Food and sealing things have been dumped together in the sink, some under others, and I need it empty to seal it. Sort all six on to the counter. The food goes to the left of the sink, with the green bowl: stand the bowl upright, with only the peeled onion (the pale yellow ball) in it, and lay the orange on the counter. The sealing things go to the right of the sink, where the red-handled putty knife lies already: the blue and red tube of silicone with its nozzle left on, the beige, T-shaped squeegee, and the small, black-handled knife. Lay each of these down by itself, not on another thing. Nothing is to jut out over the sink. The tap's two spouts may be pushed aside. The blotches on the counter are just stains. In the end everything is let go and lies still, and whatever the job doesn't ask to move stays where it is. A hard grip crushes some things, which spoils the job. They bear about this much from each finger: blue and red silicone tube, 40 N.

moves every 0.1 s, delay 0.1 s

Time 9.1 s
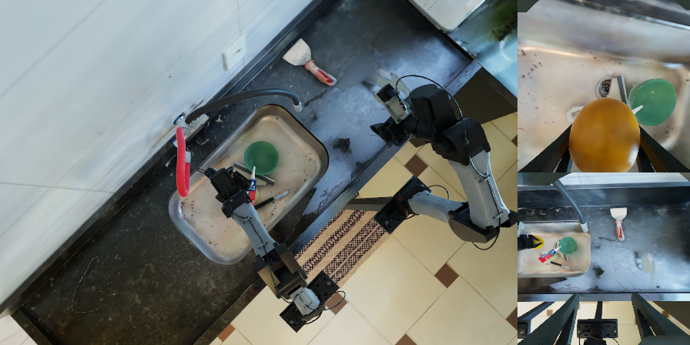C585 R579737310464587535570501571055 L475817270488595530562484577069

R474521486496507502500 L491487459498500499490
R478517487496509502500 L494491460497501498490
R478517488496511502500 L495494461496501497490
R476519488495512502500 L497496460496502497490
R473523487494513502500 L496495457496501497490
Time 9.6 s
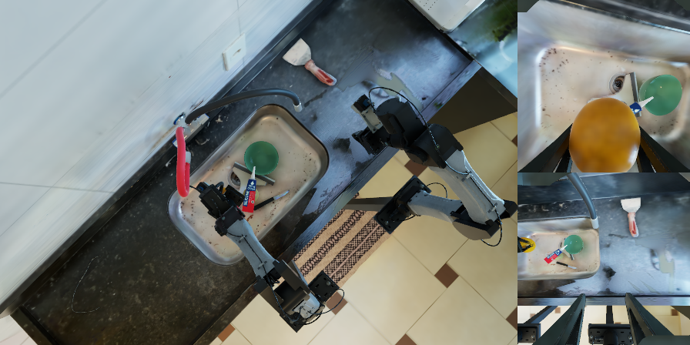C585 R567747304465588531573506568055 L470810255487595527561486578069

R482517493495511501500 L498498469497501497490
R482518493494512501500 L497498470497501497490
R477520492494512501500 L498499466496502496490
R471525488493513501500 L496496458495501496490
R480519492494511501500 L497498469497501498490
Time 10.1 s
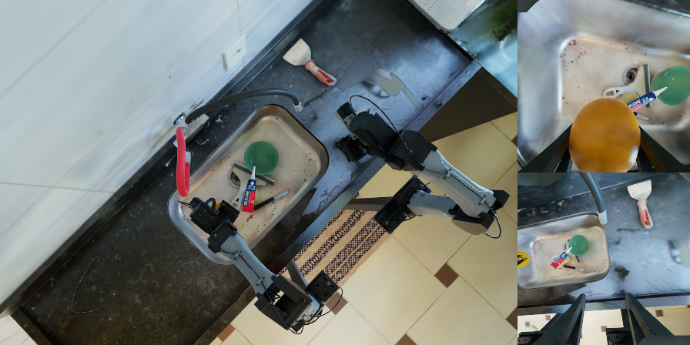C585 R557756299468591526580511559055 L466806241489597522559489580069

R481518492494512501500 L497498470497501498490
R477518491494513501500 L498500465495502496490
R470525487493513500500 L496499457494501496490
R479519491495511500500 L495500469496501498490
R480518492495512501500 L494498471496501499490
